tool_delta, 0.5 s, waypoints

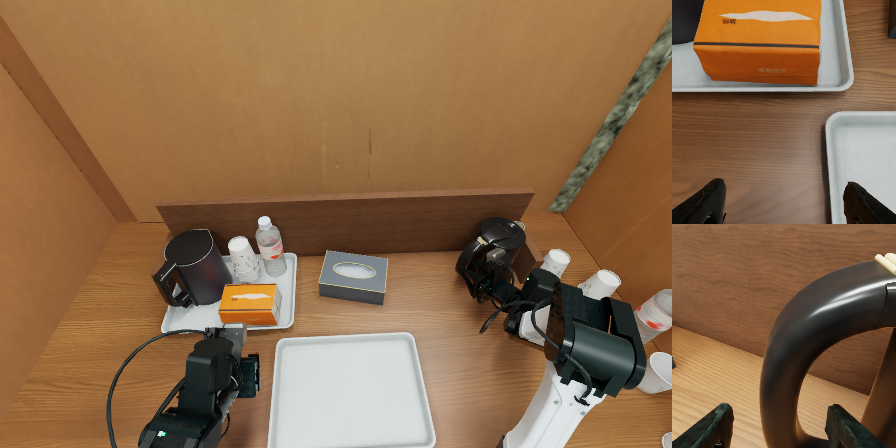R 341 711 509, -49 19 85, 87 2 49, 42. L -207 667 255, -2 70 71, 100 0 3, 54. Camera 820, -1 73 69, 100 2 0

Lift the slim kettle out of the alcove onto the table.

R501502519498500501499 L500500500500500500501
